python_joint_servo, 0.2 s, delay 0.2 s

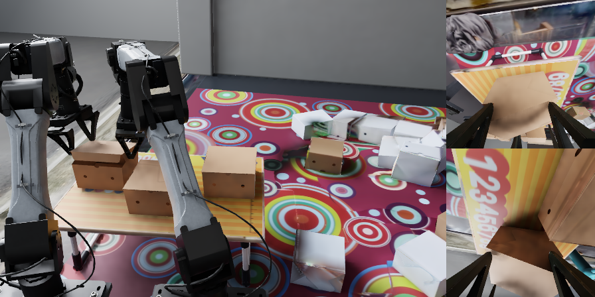R joints 27 140 136 -86 -7 108, 406 89 90, -6 10 -99, -98 -17 5, 88. L joints 15 132 121 -88 9 -62, 407 225 94, -10 -19 -98, 97 -23 -5, 87. Camera -430 -195 579, 86 5 -50, 6 -100 0
right.servo_j([0.479, 2.448, 2.368, -1.505, -0.118, 1.886])
right.gripper.move(0.088)
left.servo_j([0.254, 2.301, 2.116, -1.530, 0.159, -1.075])
left.gripper.move(0.087)

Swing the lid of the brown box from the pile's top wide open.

right.servo_j([0.483, 2.432, 2.309, -1.486, -0.204, 1.906])
left.servo_j([0.250, 2.316, 2.095, -1.539, 0.159, -1.078])
left.gripper.move(0.088)
